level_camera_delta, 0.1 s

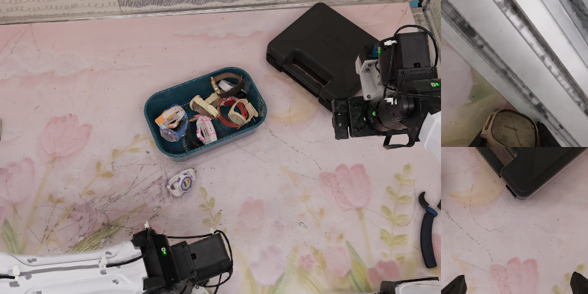R 246 660 363, -4 91 40, 100 0 10, 88. L -77 796 72, 10 99 -8, -60 -1 -80, 37. Camera 813, -2 91 42, 100 2 0

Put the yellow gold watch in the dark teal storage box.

R500500500500500500501 L480459498497500509495
